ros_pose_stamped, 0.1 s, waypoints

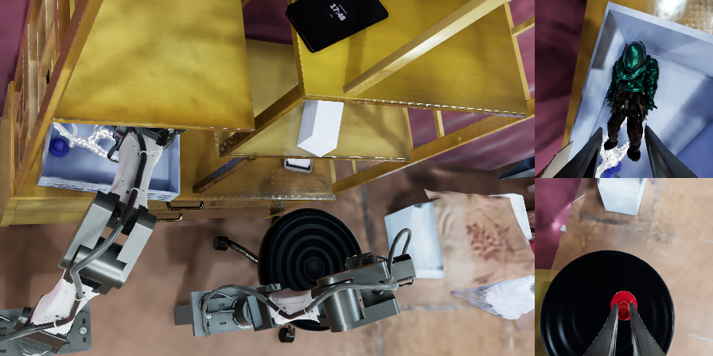R 60 -548 27, 9 -50 -86, -98 -18 -1, 13. L 384 28 63, 28 -16 -95, -92 -32 -22, 51. Camera 4 344 1217, 22 -47 -85, -11 -88 46
right_pose: {position: {x: 0.0595, y: -0.5484, z: 0.0273}, orientation: {x: 0.740, y: -0.619, z: 0.202, w: 0.165}}
right_gripper: {position: 0.0135}
left_pose: {position: {x: 0.3844, y: 0.0278, z: 0.0634}, orientation: {x: -0.795, y: 0.584, z: -0.163, w: 0.018}}
left_gripper: {position: 0.0513}

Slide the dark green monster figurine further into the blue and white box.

right_pose: {position: {x: 0.0597, y: -0.5476, z: 0.0265}, orientation: {x: 0.743, y: -0.614, z: 0.205, w: 0.169}}
right_gripper: {position: 0.0075}
left_pose: {position: {x: 0.3737, y: 0.0315, z: 0.0501}, orientation: {x: -0.809, y: 0.572, z: -0.139, w: 0.001}}
left_gripper: {position: 0.0454}
